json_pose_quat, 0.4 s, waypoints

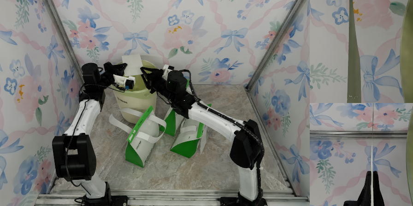R 450 141 396, 70 71 7, 3 6 -100, 26. L 500 231 387, 81 -58 -1, 2 4 -100, 0. Camera -143 84 899, 64 1 -77, 1 -100 0
{"right": {"position": [0.450, 0.141, 0.396], "rotation": [0.679, -0.630, 0.263, -0.269], "gripper": 0.026}, "left": {"position": [0.500, 0.231, 0.387], "rotation": [0.335, -0.312, 0.638, -0.619], "gripper": 0.000}}

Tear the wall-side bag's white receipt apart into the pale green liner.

{"right": {"position": [0.455, 0.147, 0.386], "rotation": [0.669, -0.641, 0.268, -0.264], "gripper": 0.000}, "left": {"position": [0.500, 0.231, 0.388]}}
